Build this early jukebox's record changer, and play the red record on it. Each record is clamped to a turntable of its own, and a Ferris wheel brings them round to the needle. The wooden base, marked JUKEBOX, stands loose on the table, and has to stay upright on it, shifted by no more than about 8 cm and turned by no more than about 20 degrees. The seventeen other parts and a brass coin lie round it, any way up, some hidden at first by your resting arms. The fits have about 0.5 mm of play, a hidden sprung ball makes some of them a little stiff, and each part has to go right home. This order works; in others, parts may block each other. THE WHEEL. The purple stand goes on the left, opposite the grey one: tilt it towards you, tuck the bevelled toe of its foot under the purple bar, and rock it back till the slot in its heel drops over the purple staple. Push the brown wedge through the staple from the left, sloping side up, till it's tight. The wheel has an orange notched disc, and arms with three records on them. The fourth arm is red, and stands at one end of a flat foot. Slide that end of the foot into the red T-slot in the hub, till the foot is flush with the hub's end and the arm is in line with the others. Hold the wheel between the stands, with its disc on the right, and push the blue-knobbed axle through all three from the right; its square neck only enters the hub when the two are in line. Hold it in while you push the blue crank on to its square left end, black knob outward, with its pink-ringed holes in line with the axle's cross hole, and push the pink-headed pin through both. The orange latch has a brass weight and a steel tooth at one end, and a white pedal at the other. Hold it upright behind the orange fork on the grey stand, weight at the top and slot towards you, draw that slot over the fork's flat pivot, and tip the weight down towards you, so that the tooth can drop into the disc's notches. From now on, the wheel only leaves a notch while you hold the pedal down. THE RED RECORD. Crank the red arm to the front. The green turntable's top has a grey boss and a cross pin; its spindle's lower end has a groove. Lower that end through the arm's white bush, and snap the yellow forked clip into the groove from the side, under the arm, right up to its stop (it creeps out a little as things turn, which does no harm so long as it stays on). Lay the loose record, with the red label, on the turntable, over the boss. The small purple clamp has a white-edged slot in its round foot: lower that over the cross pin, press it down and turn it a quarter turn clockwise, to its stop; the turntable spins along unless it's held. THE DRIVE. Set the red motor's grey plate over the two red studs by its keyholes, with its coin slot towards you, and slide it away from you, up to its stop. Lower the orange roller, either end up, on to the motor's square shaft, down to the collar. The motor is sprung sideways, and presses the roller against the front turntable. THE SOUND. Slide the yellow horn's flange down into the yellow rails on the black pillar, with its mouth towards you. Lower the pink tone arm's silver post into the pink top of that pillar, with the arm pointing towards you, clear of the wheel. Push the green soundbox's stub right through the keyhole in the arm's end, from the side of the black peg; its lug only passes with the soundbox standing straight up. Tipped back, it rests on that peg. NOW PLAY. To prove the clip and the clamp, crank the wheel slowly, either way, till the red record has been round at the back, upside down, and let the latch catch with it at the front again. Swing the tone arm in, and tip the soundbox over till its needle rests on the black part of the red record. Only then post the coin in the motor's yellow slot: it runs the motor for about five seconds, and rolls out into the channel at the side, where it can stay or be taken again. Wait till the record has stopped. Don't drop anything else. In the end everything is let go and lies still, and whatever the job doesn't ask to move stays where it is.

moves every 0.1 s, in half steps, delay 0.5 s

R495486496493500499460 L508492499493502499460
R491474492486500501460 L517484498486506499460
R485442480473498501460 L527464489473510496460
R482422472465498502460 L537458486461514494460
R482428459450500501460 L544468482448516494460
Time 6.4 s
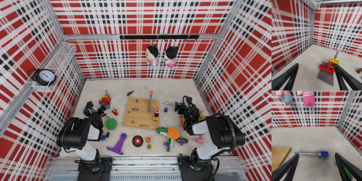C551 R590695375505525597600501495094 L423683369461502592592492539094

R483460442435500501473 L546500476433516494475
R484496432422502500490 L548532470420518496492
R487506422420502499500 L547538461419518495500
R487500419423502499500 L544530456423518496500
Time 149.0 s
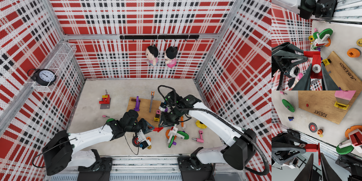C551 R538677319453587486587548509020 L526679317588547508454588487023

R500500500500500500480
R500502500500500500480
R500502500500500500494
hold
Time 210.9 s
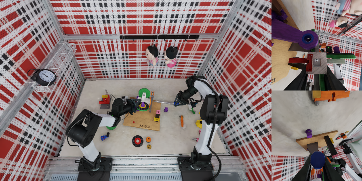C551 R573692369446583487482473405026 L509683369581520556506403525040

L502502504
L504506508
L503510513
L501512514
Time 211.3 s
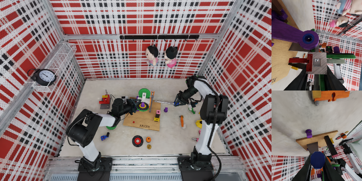C551 R573692369446583487482473405026 L509683369581520555506403525040

L501510514
L501506514
L503506513
L503506513
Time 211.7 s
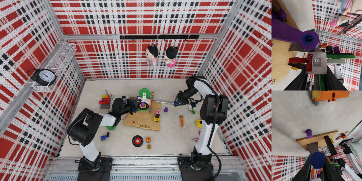C551 R573692369446583487482473405026 L509684369582520555506403525040

L501510514
L500510513
L500510513
L501508511
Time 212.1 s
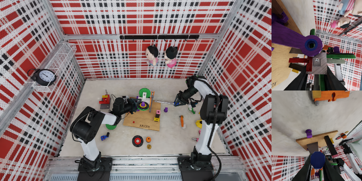C551 R573692369446583487482473405026 L510686372581520555506404526040

L503508513
L503508513
L503510513
L501512511
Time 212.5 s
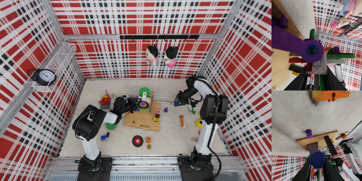C551 R573692369446583487482473405026 L510687374581520555506404525040

L500512513
L501512511
L499506507
L500504503
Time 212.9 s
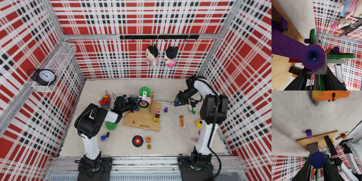C551 R573692369446583487482473405026 L510689377581519555506403525040

hold
hold
hold
hold
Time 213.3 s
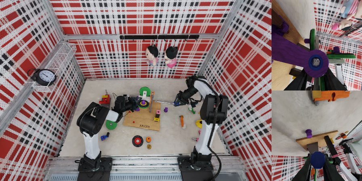C551 R573692369446583487482473405026 L511690378581520555506404525040

hold
R497500500
R493500502500500503490
R490500502
R489500504
R483500504502502504490
R482500506
R479500506
R484496507
R486496504
R489496504
R490496502
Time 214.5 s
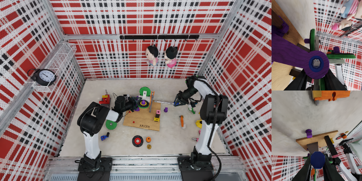C551 R572692369446583487482473405026 L511690379581520555506403525040

R490494502
R490494502
R490494502
R493496502
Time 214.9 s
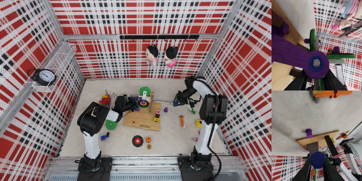C551 R571693370446583487482473405026 L511690379581520555506403525040

R499496502
R500498500
hold
R499498502
R496496502
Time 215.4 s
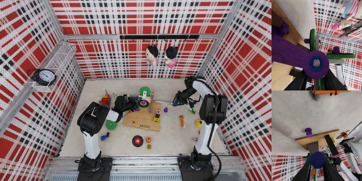C551 R570692370445583487482473405026 L511690379581520555506403525040

R490496502
R486496504
R483496504
R482496506
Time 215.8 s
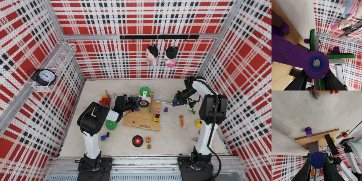C551 R570692370445582487482473405026 L511690379581520555506403525040

R484496507
R484496507
R484496507
R484496507
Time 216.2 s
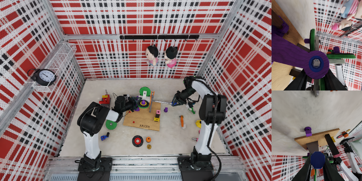C551 R568692370445582487482473405026 L511690379581520555506403525040

R488496508
R494496508
R499496507
R501496506
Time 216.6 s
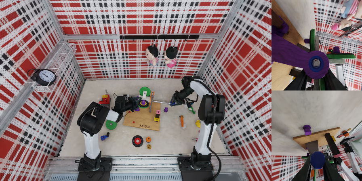C551 R566693370445582487482473406026 L511690379581520555506403525040

R501496506
R501496506
R501496506
R501496506
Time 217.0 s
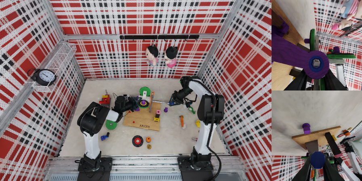C551 R564693370445582487482472406026 L511690379581520555506403525040

R501496506
R500498503
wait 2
R494500501500500500508
R489500501
R485500503
R482500503
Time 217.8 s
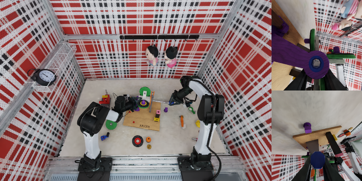C551 R564692371445582488482474405026 L511690379581520555506403525040

R481500505
R483500504
R482500506
R481502505
R482502506
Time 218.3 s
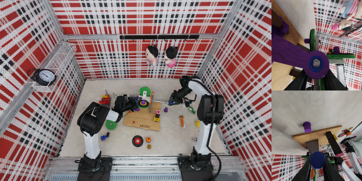C551 R562692371445583488482474405026 L511690379581520555506403525040

R485502506
R491502505
R495502503
R496502502
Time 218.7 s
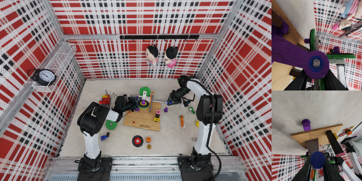C551 R560692371445583488482474405026 L511690379581520555506403525040

R496504502
R496504502
R496502502
R497502503
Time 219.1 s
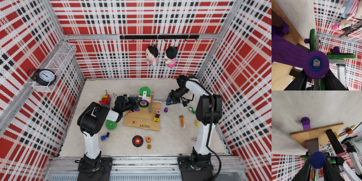C551 R558692372445583488482474405026 L511690379581520555506403525040

R497502503
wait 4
R494502501
R489502501
R485502503
R483502504
R485502503
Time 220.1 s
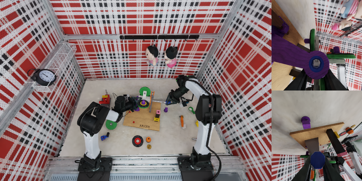C551 R558692372445583488482474405026 L511691379581520555506403525040

R487502503
R486502501
R485502503
R485502503
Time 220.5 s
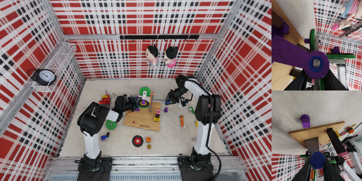C551 R556692372445582488482474405026 L511691379581520555506403525040

R492502501
hold
R503504500
R503504500
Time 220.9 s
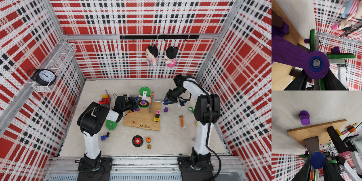C551 R553692373444582488482474405026 L511691379581520555506403525040

R503504500
R503504500
R503504500
R503504500
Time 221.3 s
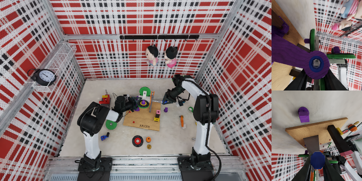C551 R551692373444582488482474405026 L511691379581520555506403525040

R503504500
R503504500
R503504500
R503504500
R503504500
R503504500
hold
R503504500
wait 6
R496502499
R489502501
R487502500
R485502503
R480502502 L503496500
R482500503
R486498504
R490496502
R493496502 L502496501
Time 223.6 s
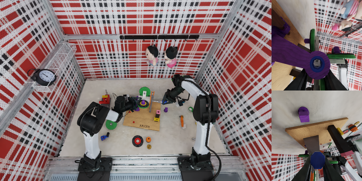C551 R551692373445583488482474405026 L510691379581520555506404526040

R493496502 L500496500
R493496502 L500496500
R493496502 L500496500
R493496502 L500496500
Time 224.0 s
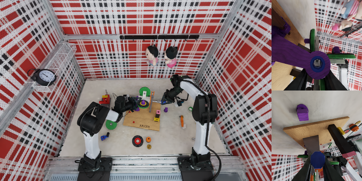C551 R549693373445583488482474405026 L510691379581520555507404526040

R495496503
R495496503 L500496500
R496496502
R499496502 L502496501
R499496502 L502496501
R499496502
R499496502
R499496502
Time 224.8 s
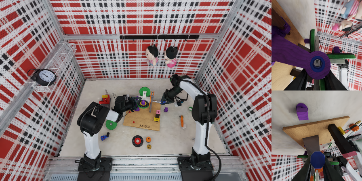C551 R548693374445583487482474405026 L510691379581520555507404526040

R500496500
R500496500
R499496502
R500496500
R500496500
hold
R500496500
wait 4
R500498500502500501536
R501498498502500501536
R503498497500498500521
R505500491
R503500490
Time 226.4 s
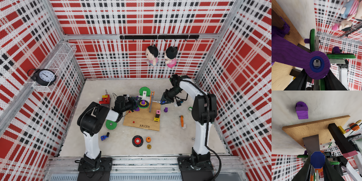C551 R548693374445583488482474405026 L510691379581520555506404526040

R503500490
R505500491
R504500493
R504500495
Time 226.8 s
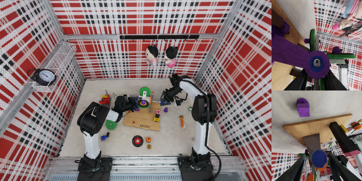C551 R547692375443582489482475405061 L511691379582520554506404526040

hold
hold
hold
hold
R510488503
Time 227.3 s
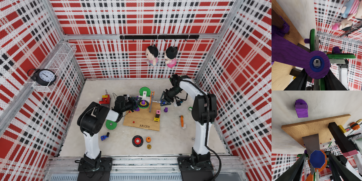C551 R547692374444582488482473405061 L511691379582520554506404526040

R522476505501502498500
R528464507506502499500
R532454511512500502500
R523460506520496504500
R514468501529492506500
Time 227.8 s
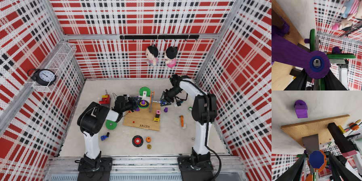C551 R548692373444582487483473405061 L511691379582520554506404526040

R506480499536490506500
R503490503539490509500
R503492513544490510483
R503492521545490511483
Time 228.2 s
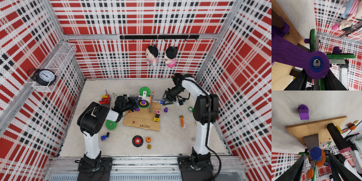C551 R551689374444582489482475405061 L511691379581520555506404526040

R501488524548490514490
R498486524548488514500
R498484522550488515500
R498482522551488516500
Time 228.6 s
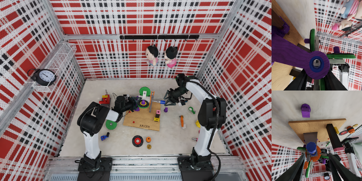C551 R553685370443582497487488402058 L511691379581520555506404526040

R498480522557486516500
R497476523560484516500
R497474523564484517500
R497472523566482518500
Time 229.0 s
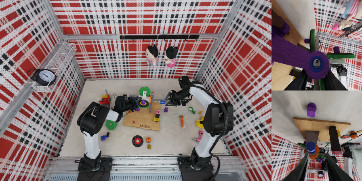C551 R555685368439579510493507401045 L511691379581520555506404525040

R497470523568482518500
R498466524571480517500
R497462523573480519500
R498460522574480517500
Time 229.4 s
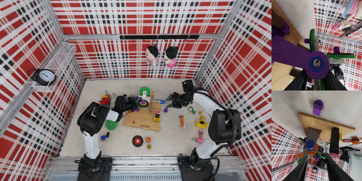C551 R556685366435573521497525403045 L511691379581520555506404525040

R497464523571480517500
R495468525570480516500
R497476529566480518500
R497482529563480518500
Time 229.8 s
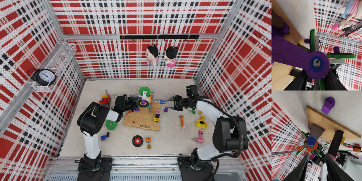C551 R557684364429562534500548412045 L511691379581520555506404525040

R497488529558482517500
R497496526553482515500
R497496523548484514500
R499492523548484514500
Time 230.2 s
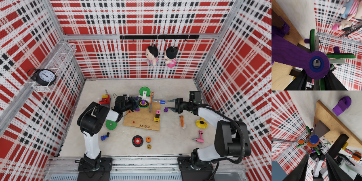C551 R557685364423547543501568427045 L511691379581520555506404525040

R499492520547484513500
R500492516544486513500
R500492513542486512500
R500492510539486512500
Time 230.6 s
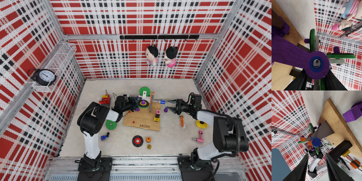C551 R558687366417533546500581441045 L511691379581520555506404525040

R501488508534488510500
R502490504532490508500
R502492501533490507500
R502498501531490507500
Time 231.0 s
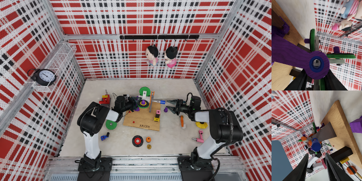C551 R558690368414521546497588453045 L511691379581520555506404525040

R501496498525492505500
R500488497520494504500
R501484496517494501500
R501492496513496500500
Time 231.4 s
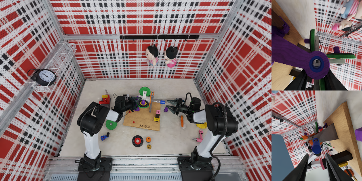C551 R558691369411513545495593463045 L511691379581520555506404525040

R501498496510496500500
R500500497507496501500
hold
hold
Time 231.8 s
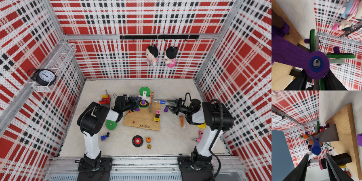C551 R558691370410507543493595470045 L511691379581520555506404525040

R502496501
hold
hold
hold
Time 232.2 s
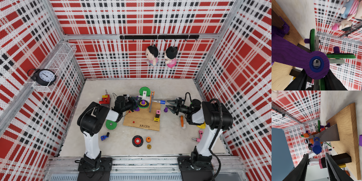C551 R558691369409506542493596472045 L511691379581520555506404525040

hold
R486502507496500502500
R477502512493500502500
R470502517490500502500
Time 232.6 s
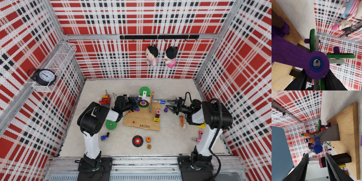C551 R558690369409505541493596474045 L511691379581520555506404525040

R469498521493500502500
R479498522493502502500
R483500520494504501500
R483500517496504502500
R480498518
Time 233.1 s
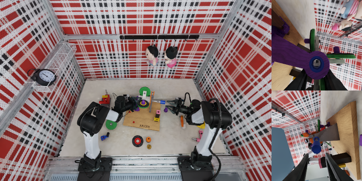C551 R556691369409505540493595471045 L511691379581520555506404525040

R479498519
R482494519
R488492518
R493492515
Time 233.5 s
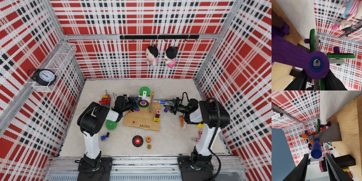C551 R554691370408505540492595469045 L511691379581520555506404525040

R494492513
R495492512
R495492512
R495494509
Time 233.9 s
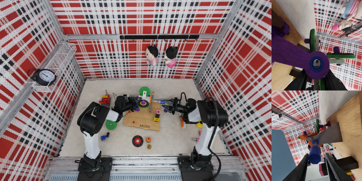C551 R551692371408506539492594467045 L511691379581520555506404525040

R496496505
hold
hold
hold
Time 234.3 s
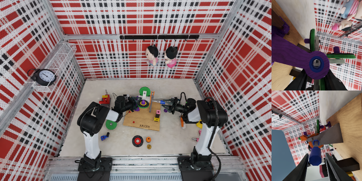C551 R551692372409505540491594467045 L511691379581520555506404525040

R500500500498500499460
R500500500498500499460
R500500500498500499475
R500500500498500499475
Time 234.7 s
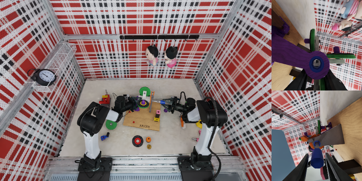C551 R551691373409505541491595469045 L511691379581520555506404525040

R501500498500500500475
hold
hold
hold
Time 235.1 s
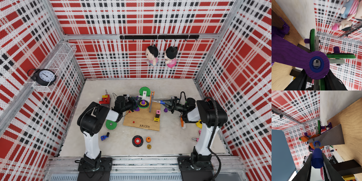C551 R551691373409505541491594468026 L510691379581520555507403525040

hold
R498498499501500498508
R498498499504500498500
R496496499509500495500
R493492499514498493500
R480494502512500495500
R469494503508500496500
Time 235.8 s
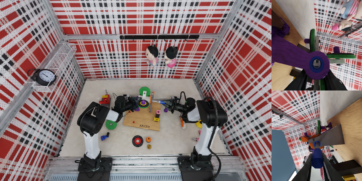C551 R551691373409505541491594468026 L510691379581520555507403525040

R462494505
R464494506
R470494509
R472496508
